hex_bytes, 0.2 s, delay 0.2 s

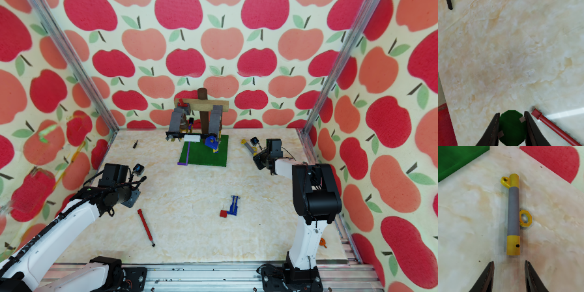R 199 751 562, -16 71 69, 85 -26 47, 35. L -355 681 334, -12 86 50, 88 33 -34, 28. Camera 798, 0 76 65, 100 0 0

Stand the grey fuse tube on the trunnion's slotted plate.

8008008008008008009E68DD87179B77D92E73FFFF
